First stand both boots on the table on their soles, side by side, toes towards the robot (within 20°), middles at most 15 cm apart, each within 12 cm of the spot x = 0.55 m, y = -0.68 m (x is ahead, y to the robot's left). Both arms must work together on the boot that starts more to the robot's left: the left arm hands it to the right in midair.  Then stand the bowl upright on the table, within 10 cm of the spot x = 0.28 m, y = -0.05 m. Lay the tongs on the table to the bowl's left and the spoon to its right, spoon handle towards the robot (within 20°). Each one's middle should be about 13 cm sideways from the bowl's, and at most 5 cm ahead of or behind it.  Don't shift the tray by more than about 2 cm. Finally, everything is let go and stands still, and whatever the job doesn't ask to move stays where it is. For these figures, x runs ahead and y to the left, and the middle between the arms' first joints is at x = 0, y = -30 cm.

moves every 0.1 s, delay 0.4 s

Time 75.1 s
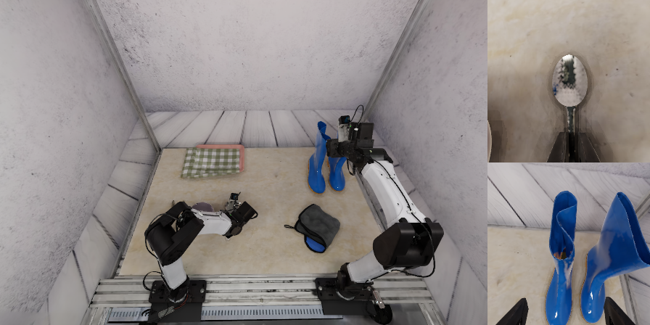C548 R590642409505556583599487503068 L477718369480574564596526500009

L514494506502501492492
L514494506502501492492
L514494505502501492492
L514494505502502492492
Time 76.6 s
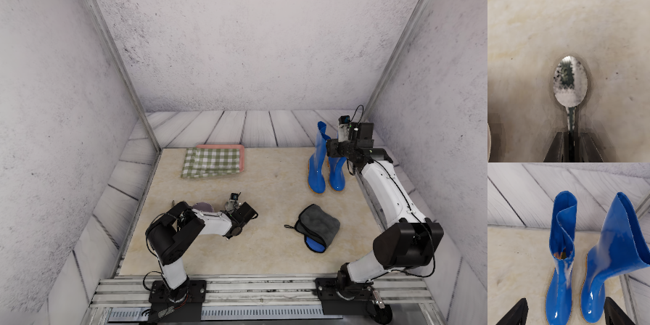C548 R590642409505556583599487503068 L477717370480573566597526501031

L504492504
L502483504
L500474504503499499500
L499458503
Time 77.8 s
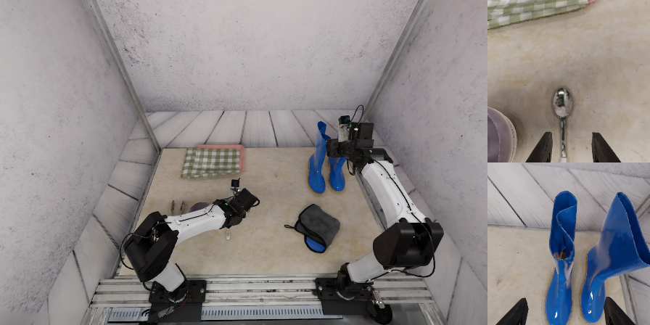C548 R590642409505556583599487503068 L483691372490572568599514499032

L494501498499500504500
L496499500500500503500
L496499501
L497498501
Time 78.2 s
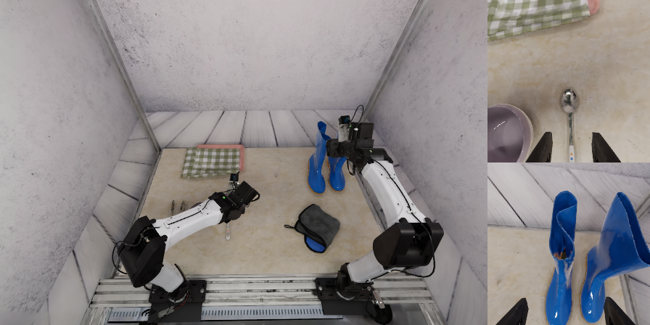C548 R590642409505556583599487503068 L482685370489574567599516499032

L498498502
L498498502
L498498502
L499498502
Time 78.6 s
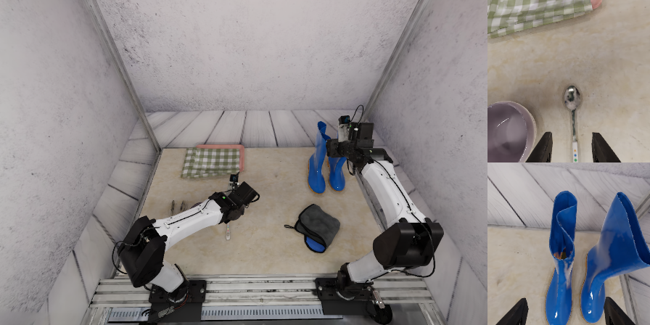C548 R590642409505556583599487503068 L481686369487575565598518498032

L499498502
L499498502
L500499501
L500499501
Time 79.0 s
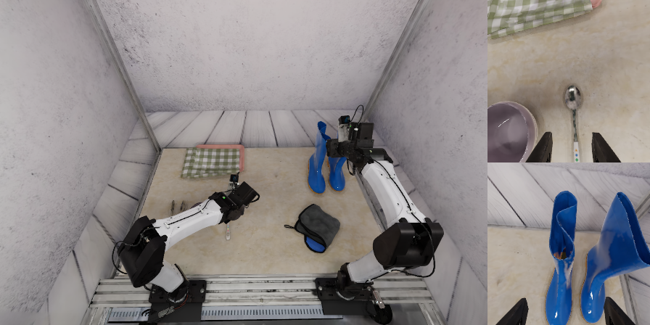C548 R590642409505556583599487503068 L481686369487574566598519498032

hold
hold
hold
hold
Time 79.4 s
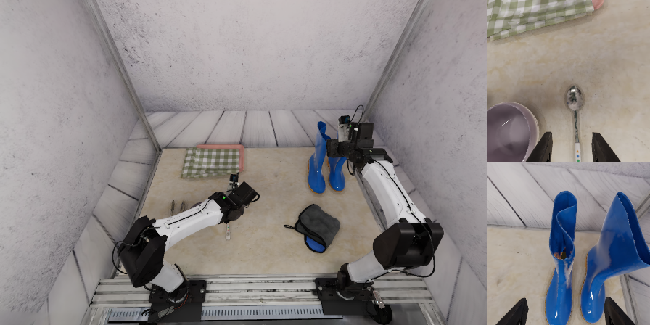C548 R590642409505556583599487503068 L480686370486574566598520498032

hold
hold
hold
hold
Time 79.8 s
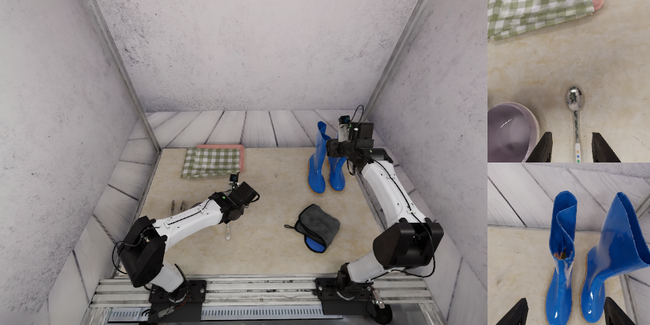C548 R590642409505556583599487503068 L480686370486574566598520498032

hold
hold
hold
hold
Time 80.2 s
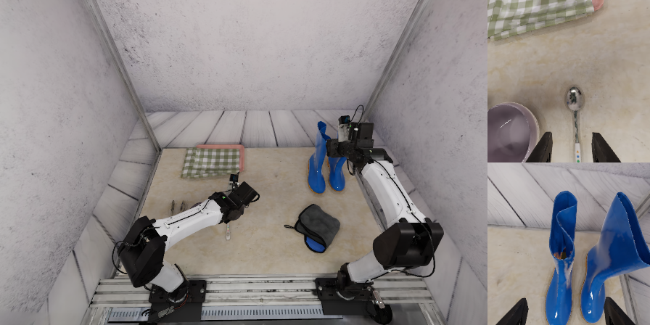C548 R590642409505556583599487503068 L480685370486574566598520498032

done
